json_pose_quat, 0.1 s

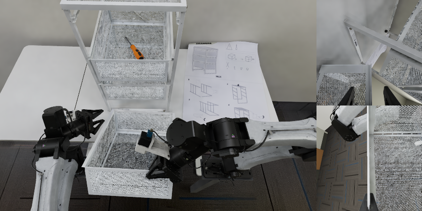R -72 4 267, -36 71 -60, 83 -4 -55, 3. L 176 219 126, 67 -59 -45, 55 -2 84, 45. Camera -166 -11 828, 50 -1 -87, 2 -100 2
{"right": {"position": [-0.072, 0.004, 0.267], "rotation": [0.439, -0.719, -0.534, -0.075], "gripper": 0.003}, "left": {"position": [0.176, 0.219, 0.126], "rotation": [0.508, 0.704, 0.480, 0.127], "gripper": 0.045}}

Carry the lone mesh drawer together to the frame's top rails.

{"right": {"gripper": 0.000}, "left": {"position": [0.175, 0.220, 0.126], "rotation": [0.507, 0.704, 0.483, 0.124]}}
